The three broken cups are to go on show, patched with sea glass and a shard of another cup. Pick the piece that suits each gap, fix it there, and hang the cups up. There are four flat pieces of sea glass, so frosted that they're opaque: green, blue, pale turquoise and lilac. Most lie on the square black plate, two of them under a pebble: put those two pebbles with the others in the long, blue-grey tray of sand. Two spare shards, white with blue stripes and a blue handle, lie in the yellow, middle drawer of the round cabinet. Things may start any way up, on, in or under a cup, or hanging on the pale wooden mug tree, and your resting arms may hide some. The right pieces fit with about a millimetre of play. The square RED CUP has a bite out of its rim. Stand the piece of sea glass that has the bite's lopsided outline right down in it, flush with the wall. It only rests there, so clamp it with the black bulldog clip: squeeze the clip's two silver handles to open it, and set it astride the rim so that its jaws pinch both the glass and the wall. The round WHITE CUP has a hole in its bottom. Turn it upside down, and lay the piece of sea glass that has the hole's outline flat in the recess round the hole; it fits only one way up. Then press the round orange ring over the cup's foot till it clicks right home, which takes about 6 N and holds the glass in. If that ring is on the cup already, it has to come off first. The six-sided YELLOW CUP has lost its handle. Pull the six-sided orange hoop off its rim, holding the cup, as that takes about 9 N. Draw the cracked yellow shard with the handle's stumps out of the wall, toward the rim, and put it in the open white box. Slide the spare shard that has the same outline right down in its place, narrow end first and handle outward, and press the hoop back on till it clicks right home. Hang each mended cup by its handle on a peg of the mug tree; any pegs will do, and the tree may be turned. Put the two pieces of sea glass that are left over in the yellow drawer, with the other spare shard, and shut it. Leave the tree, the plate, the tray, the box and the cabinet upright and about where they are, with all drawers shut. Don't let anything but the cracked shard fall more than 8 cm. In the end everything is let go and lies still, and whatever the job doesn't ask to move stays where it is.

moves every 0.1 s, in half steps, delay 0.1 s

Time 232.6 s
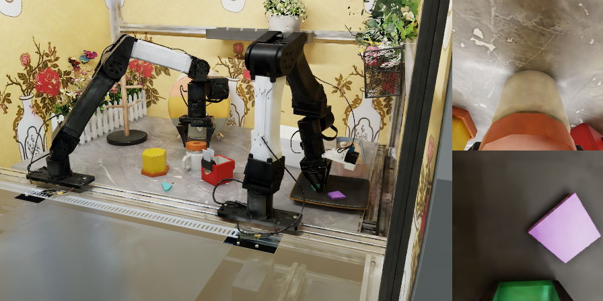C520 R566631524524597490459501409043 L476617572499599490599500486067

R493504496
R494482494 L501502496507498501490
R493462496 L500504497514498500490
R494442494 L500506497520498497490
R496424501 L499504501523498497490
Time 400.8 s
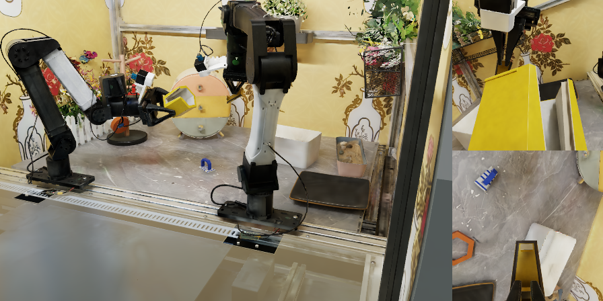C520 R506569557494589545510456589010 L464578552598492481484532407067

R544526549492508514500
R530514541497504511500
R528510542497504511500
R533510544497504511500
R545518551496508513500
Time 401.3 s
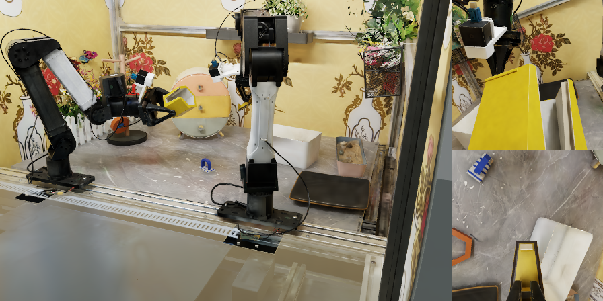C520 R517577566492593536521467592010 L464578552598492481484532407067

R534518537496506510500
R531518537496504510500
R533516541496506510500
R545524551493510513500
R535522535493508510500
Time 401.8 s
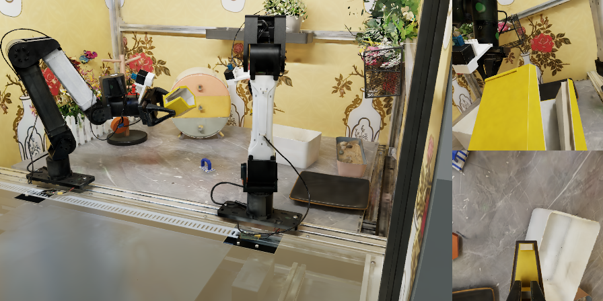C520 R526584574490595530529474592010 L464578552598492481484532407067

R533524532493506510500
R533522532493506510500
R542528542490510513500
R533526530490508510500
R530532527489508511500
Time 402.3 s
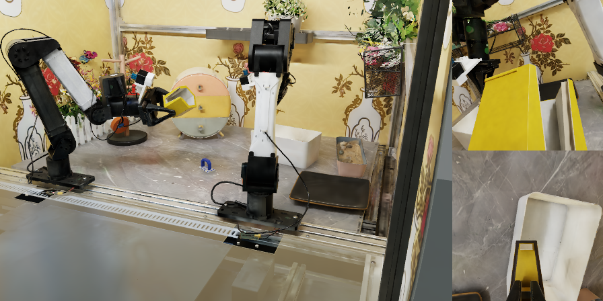C520 R537592583488596525538481591010 L464578552598492481484532407067

R530532524489508511500
R541536535487510513500
R533532524489508511500
R523542517487508510500
R514548511489506511500
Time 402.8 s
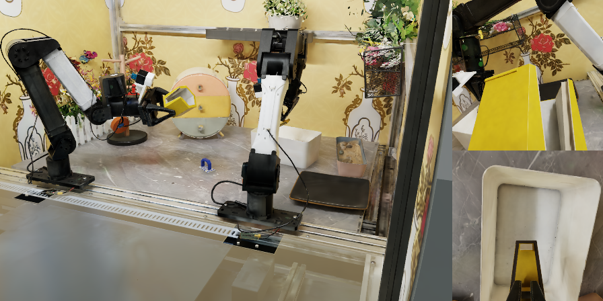C520 R546601590486597519545489589010 L464578552598492481484532407067

R517558520489508511500
R514548514492506508500
R503548508496504507500
R493538507500504506500
R487538507
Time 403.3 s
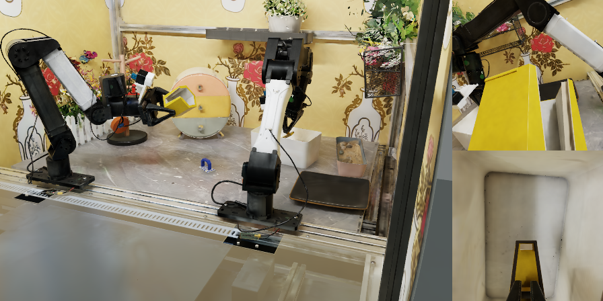C520 R549611593483598514547495588010 L464578552598492481484532407067

R486540506
R486540506
R487530504
R486526500
R484522499
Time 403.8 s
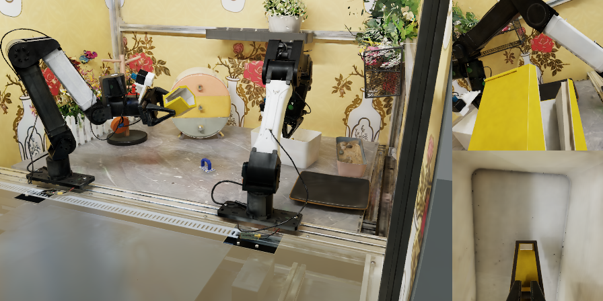C520 R550617594484597516548494588010 L464578552598492481484532407067

R483524497497502506500
R482524499497500506500
R482526499497500506500
R480528497497500506500
R479522496497500506500
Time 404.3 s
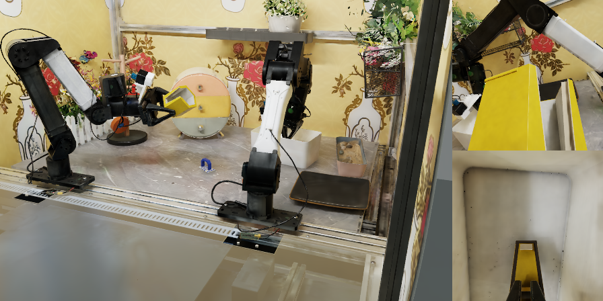C520 R550620595484597516548494587010 L464578552598492481484532407067

R480514494497500506500
R482510496497502506512
R483508494496502507512
R482508493494500506508
R482508493494500506500
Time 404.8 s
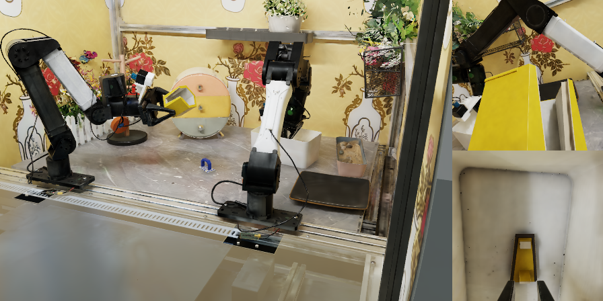C520 R549622595483597516548494587021 L464578552598492481484532407067

R483506492496500504500
R489504492
R494502492
R499498496
hold
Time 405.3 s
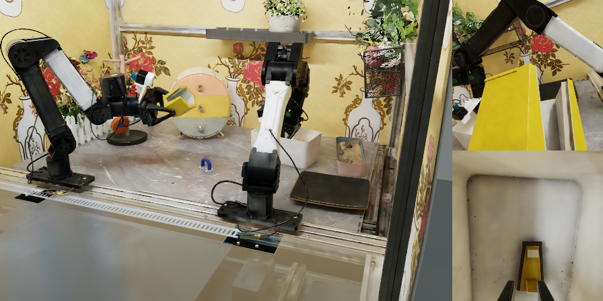C520 R547623595482597515548496587021 L464578552598492481484532407067

hold
hold
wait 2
R503468497
R504440493501502501500
R482400499508506508500
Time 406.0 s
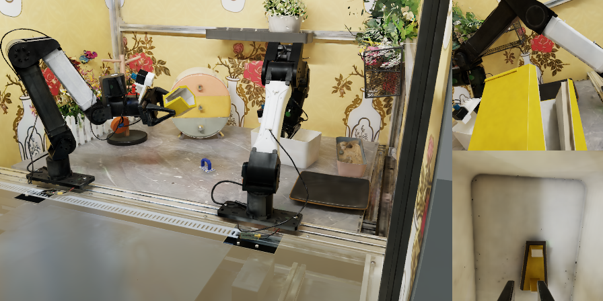C520 R547622593481597512548499587021 L464578552598492481484532407067

R459366507517510514500
R422358507523516523513
R397358507528520528514
R387394494528520531508
R395432483525520531500
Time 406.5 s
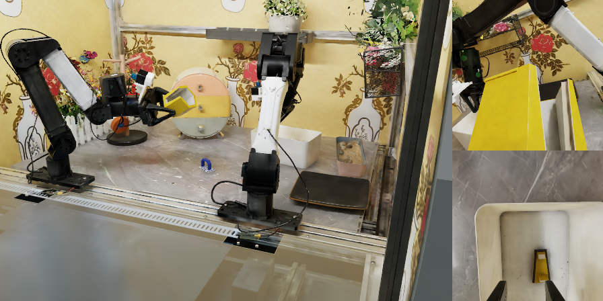C520 R533601593471593524556496583034 L464578552598492481484532407067

R412456483524522530500
R446466503523518520500
R453472501525516517500
R450480493528516517500
R438490472527516518500
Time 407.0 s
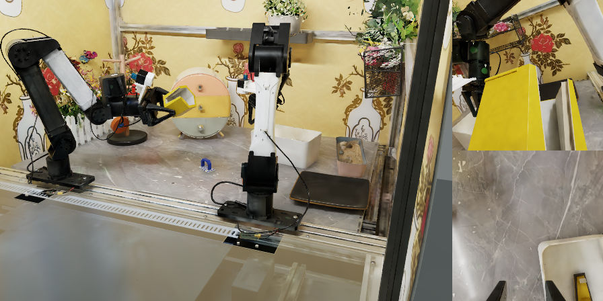C520 R519601583461587530564503576034 L464578552598492481484532407067

R452476492528512514500
R459478499531512511500
R463490494531512511500
R456506473528512514500
R466492489525510511500
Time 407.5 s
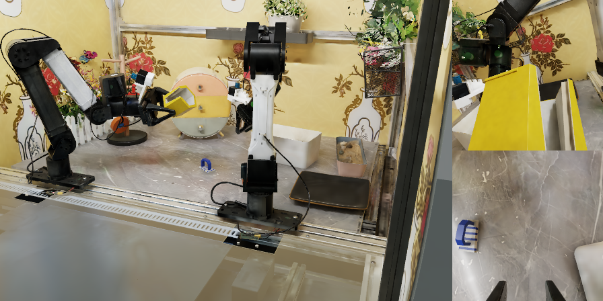C520 R509607572456582537569504572034 L464578552598492481484532407067

R469488497530510510500
R467492496531510511500
R459508473528510511500
R470496487527508510500
R472494497530510510500
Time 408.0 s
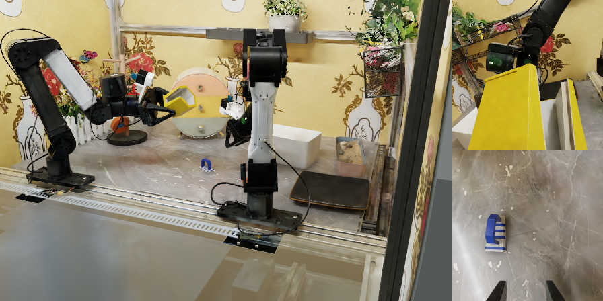C520 R500614561453576544573505569034 L464578552598492481484532407067

R473496501530510510500
R470504490527510510500
R475498497525510508500
R489484517527510504500
R490482530525510503500
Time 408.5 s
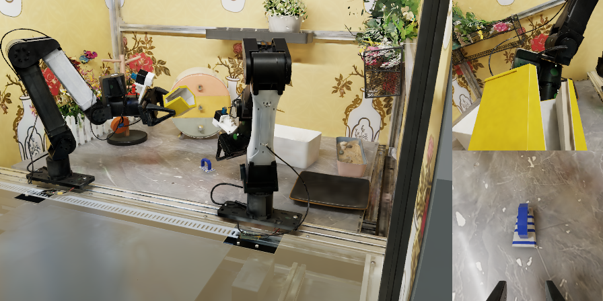C520 R495620553450572548574507567034 L464578552598492481484532407067

R490486535524510501500
R489492531521508501500
R492494531520508500500
R494494531517508500500
R494492531518506499500
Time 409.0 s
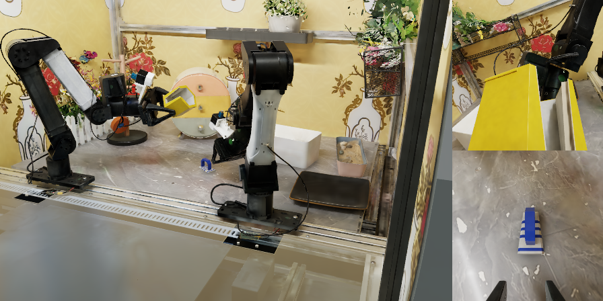C520 R492622554450569551575506566034 L464578552598492481484532407067

R494492528517506500500
R494494525517506500500
R497492525517506500500
R500486528516506499500
R503482528516506499500
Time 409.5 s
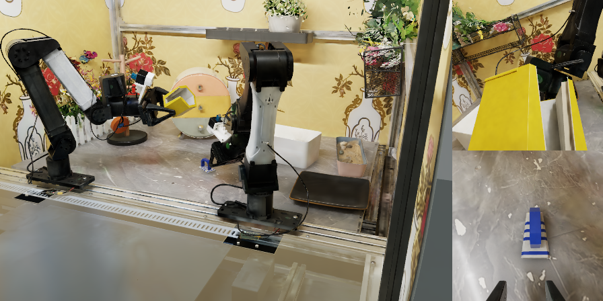C520 R490624554450569552576506565034 L464578552598492481484532407067

R503480528516504499500
R503480525516504499500
R503480525516504499500
R503482523513504499500
R501486516510502499500
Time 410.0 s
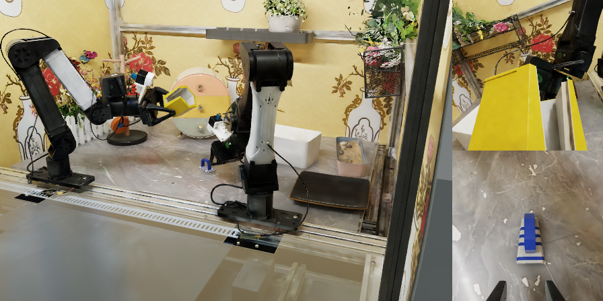C520 R491623556451567556577502564034 L464578552598492481484532407067

R500492508
R500494506
R500498500
hold
hold
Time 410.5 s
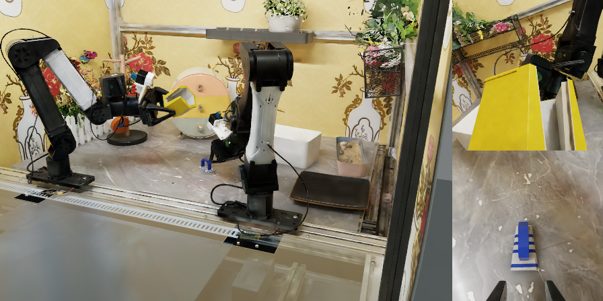C520 R490622558452565558577500564034 L464578552598492481484532407067

R487502513
R476504524499496501500
R472504528
R477502534
R482500533506502503500
R486504528
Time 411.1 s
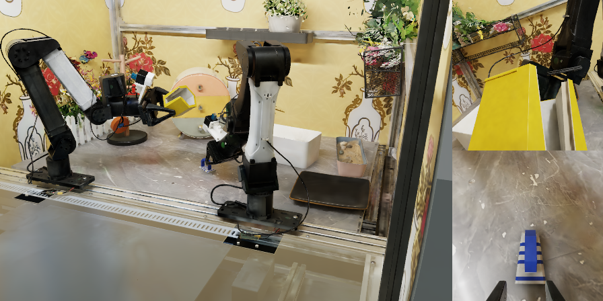C520 R487625560450566556576502565034 L464578552598492481484532407067

R487504527
R490498527
R490498527
R489498525
R487502524
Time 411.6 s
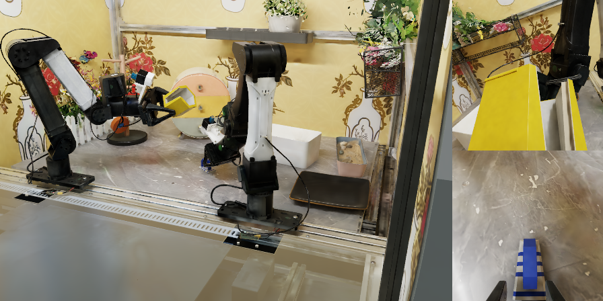C520 R485627563450566556576502565034 L464578552598492481484532407067

R490498521
R494496517
R497492514
R497492511
R497494511
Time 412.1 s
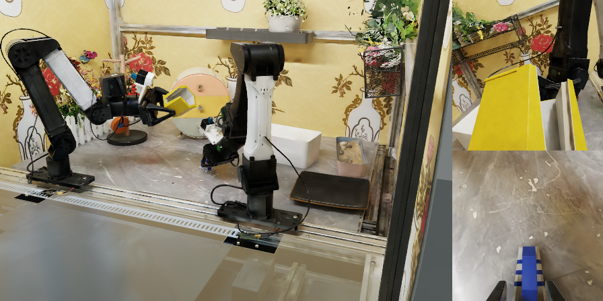C520 R484628564450566557576501565034 L464578552598492481484532407067

R497494511
R497496508
hold
hold
R500502500499500499472
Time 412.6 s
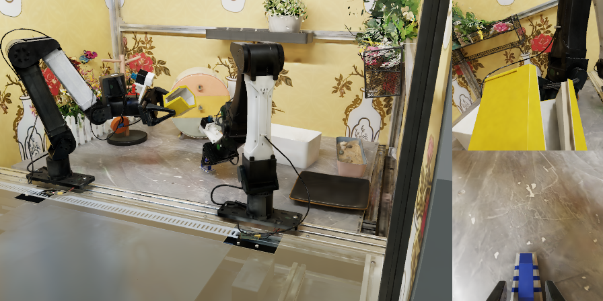C520 R484627565450565558576501565034 L464578552598492481484532407067

R500500500500500500472
R500500500500498500487
hold
hold
hold
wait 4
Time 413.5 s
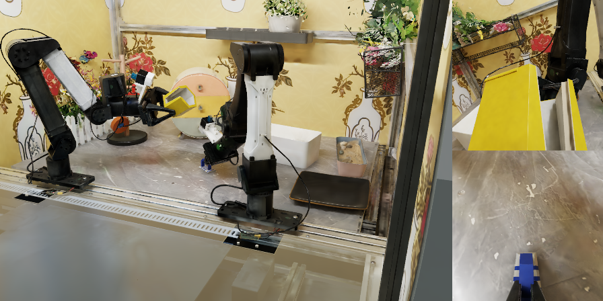C520 R484627565450565558576501565010 L464578552598492481484532407067

hold
hold
R513482484501498496491
R527464467501496493491
R551440443506490483491
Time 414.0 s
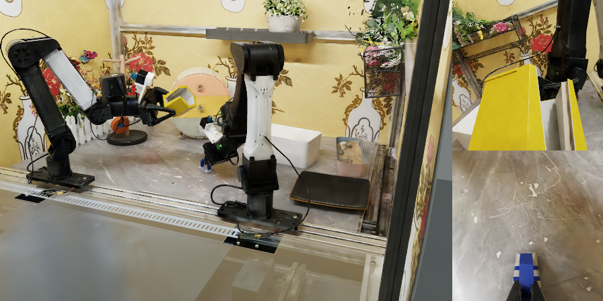C520 R484625564450565557575500566010 L464578552598492481484532407067

R569430419508484475491
R576446395506476466491
R576468381500472458491
R569484377494468455491
R561482377494466455491
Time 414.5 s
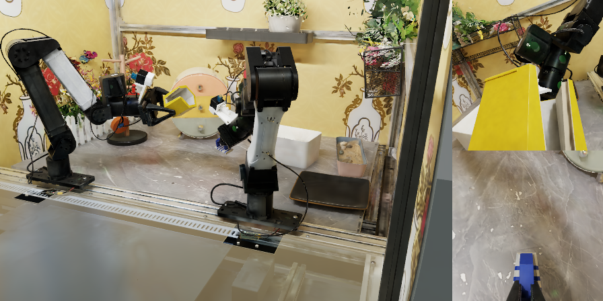C520 R499606552457564563567476570010 L464578552598492481484532407067

R532460391497464455491
R504442402501462456491
R474432412501462456491
R466430421500468455491
R463426429501476453491
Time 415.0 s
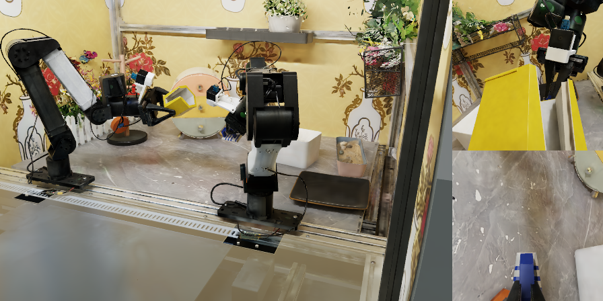C520 R498589537458569559538454580010 L464578552598492481484532407067

R470424439503484452491
R476424453506492452491
R484424470508498452491
R484426499511502452491
R483424520517502452491
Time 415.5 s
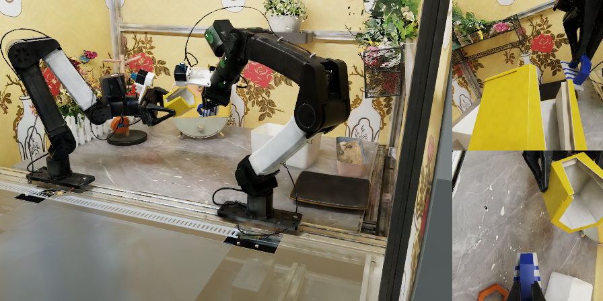C520 R483569527462575554504442582011 L464578552598492481484532407067

R475426540518500453491
R468428547520496455491
R480454537517498466491
R497478523513500476491
R513496510508504483491
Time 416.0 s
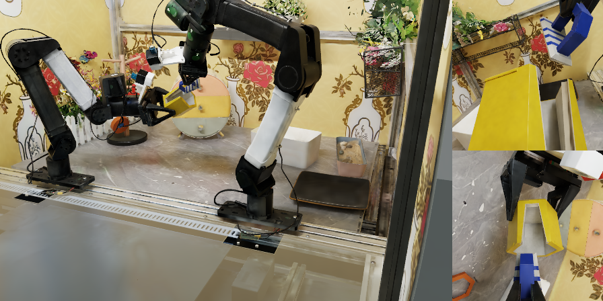C520 R472557535476577558486437577011 L464578552598492481484532407067

R510496510508504489491
R500496511507504493491
R499496513507502493491
R497494511506502494491
R501492510507504496491
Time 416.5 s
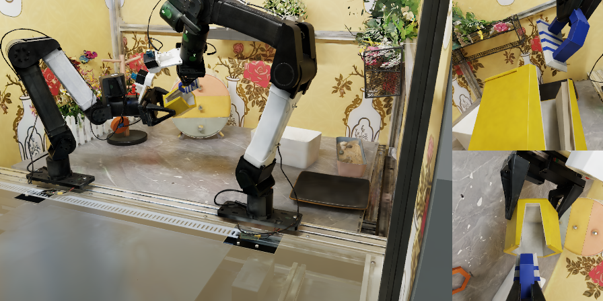C520 R471558536479578559482438576011 L464578552598492481484532407067

R504490507507504499491
R508490506507504499491
R508490506507504499491
R508490506507504499491
R508490506507504499491
R507490504506504500491
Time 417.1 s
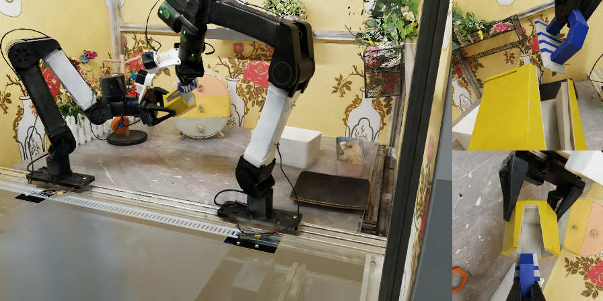C520 R471558537480578560481437576011 L464578552598492481484532407067

R506492503
R504494501
R503496500
R501496499
hold
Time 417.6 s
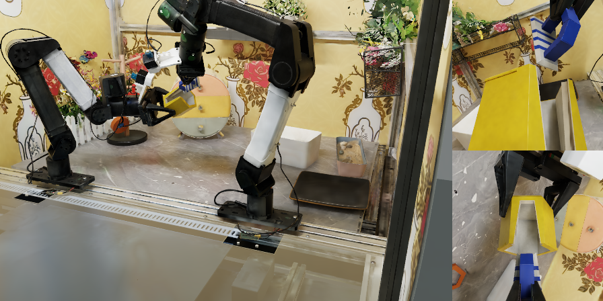C520 R472557537481577561482436575011 L464578552598492481484532407067

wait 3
R493504501
R486508503501500501491
R482512504
R479518507503500500491
R479526510
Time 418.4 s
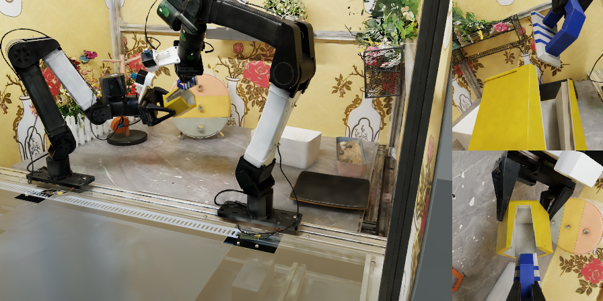C520 R470556537478575563482434573011 L464578552598492481484532407067

R479532513
R479532513
R484528510
R484528510
R487528510
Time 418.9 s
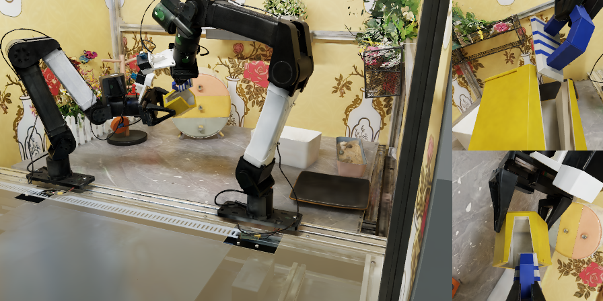C520 R467558538478574563482433572011 L464578552598492481484532407067

R484532510497504497491
R482534510496504496491
R486532508496504496491
R493526507496504496491
R499522504496504496491
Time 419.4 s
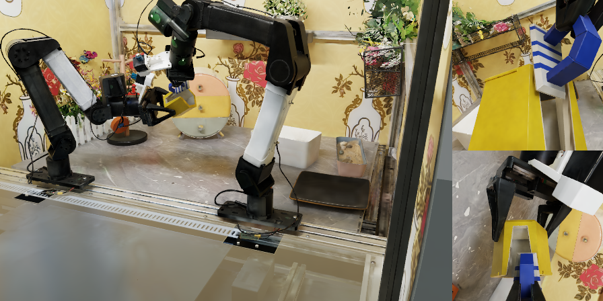C520 R464559539478574564483433572011 L464578552598492481484532407067

R500522503496502496491
R500522503496502496491
R500522503496502496491
R500522503496502496491
R500520500496502496491
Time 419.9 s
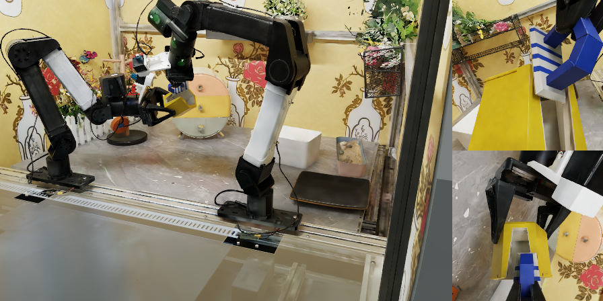C520 R464560540478574564483433572011 L464578552598492481484532406067

R501516499
R504510499 L499496499
R504506499 L499494499
R504506499 L499494499
R504506499 L499494499
R504506499 L499494499
R504506499 L499494499
R504504499 L499494499
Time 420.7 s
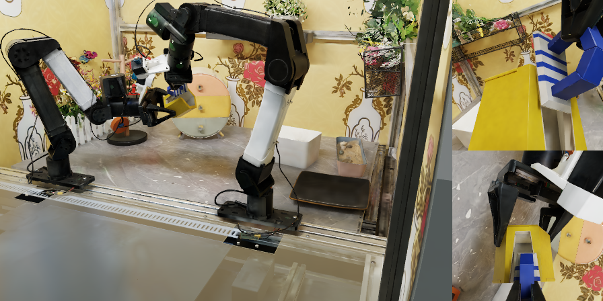C520 R463562540479575563483434573011 L464579552598492481484532406067

R504502499 L499496499
R501492501
R501492501
R501492501
R501492501
R501494501
R500494500
R500494500
R500494500
R500494500
R493494501503500500491
R487494501
R487496501
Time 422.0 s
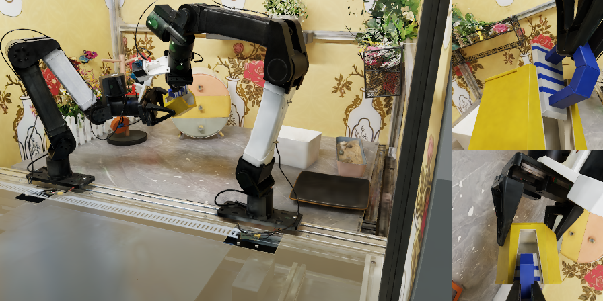C520 R464562540480576562482435574011 L464578552598491480484533407067

R489498503
R483504506 L500504500
R476506507 L500504500
R472510509 L500504500
R467508510 L500506500
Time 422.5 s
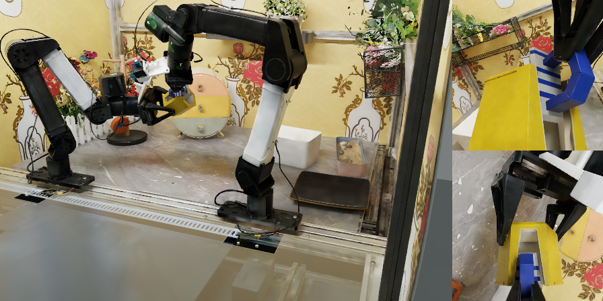C520 R464564540483577562481436574011 L464577552598491480484533407067

R467504510506500506491 L500506500
R467504510506500506491 L500506500
R465506510504500507491 L500506500
R467508510504500507491 L501506501
R470506507504500507491 L501506501
